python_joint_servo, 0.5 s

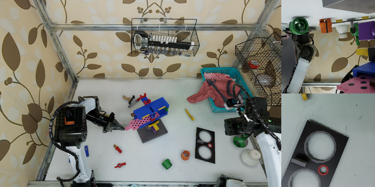R joints -11 60 66 -69 -9 -16, 238 -328 214, 46 7 -89, 13 -99 -1, 0. L joints 2 115 73 -86 64 -43, 270 164 120, -24 -90 -37, 95 -30 11, 0. Camera -120 54 893, 63 2 -78, 1 -100 -2
right.servo_j([-0.193, 1.054, 1.156, -1.206, -0.156, -0.287])
right.gripper.move(0.000)
left.servo_j([0.039, 2.000, 1.282, -1.502, 1.110, -0.753])
left.gripper.move(0.000)

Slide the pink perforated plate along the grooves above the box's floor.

left.servo_j([-0.009, 1.972, 1.266, -1.371, 1.160, -0.896])
